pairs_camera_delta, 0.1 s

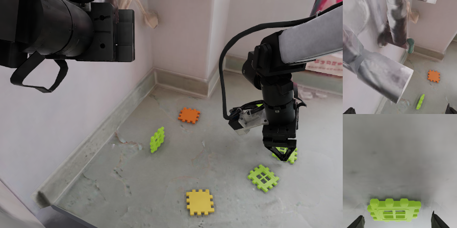R 267 73 589, 34 74 57, 37 -67 65, 69. L -113 -112 374, 6 -20 98, 100 3 -5, 92. Camera 494, -2 -71 -70

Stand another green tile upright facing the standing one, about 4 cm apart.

R: position x=+2 y=+9 z=+0 rotation rx=-1.0 ry=+0.2 rz=+0.0 grip=+1 | L: position x=+0 y=+0 z=+0
